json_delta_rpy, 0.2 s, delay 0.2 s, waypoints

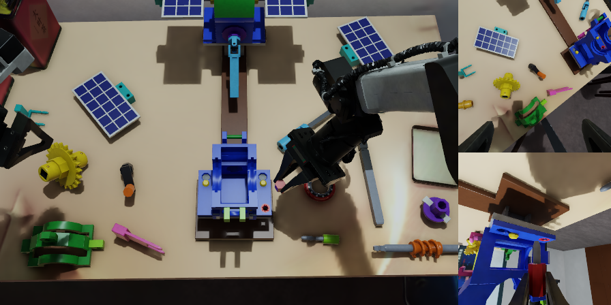R 285 -97 125, -31 60 -74, -86 -51 -6, 17. L 303 281 308, 29 -37 -88, -56 -81 16, 93. Camera 12 -7 856, 41 0 -91, -1 -100 -1

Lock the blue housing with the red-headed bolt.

{"right": {"position": {"x": -21.4, "y": 16.2, "z": 6.3}, "rotation": {"roll": 2.6, "pitch": 8.2, "yaw": -0.5}, "grip": 0.00}, "left": {"position": {"x": -0.4, "y": -0.1, "z": -0.5}, "rotation": {"roll": -0.1, "pitch": -0.2, "yaw": -0.1}, "grip": 1.00}}
